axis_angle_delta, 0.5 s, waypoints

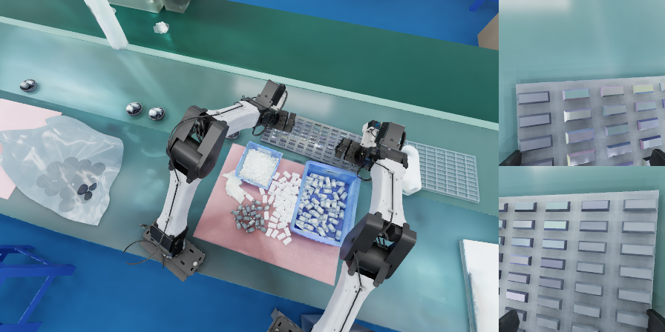R 586 -59 28, 38 37 -85, 31 -91 -26, 95. L 559 209 28, 58 -14 -80, 14 -95 27, 95. Camera 63 -7 798, 33 24 -91, 59 -81 0

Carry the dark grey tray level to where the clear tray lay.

right position: 0.8 1.1 3.2; rotation: 0.42 -0.85 0.31 5.4; gripper: 9.4
left position: 1.3 -0.7 3.4; rotation: -0.13 -0.97 -0.22 5.8
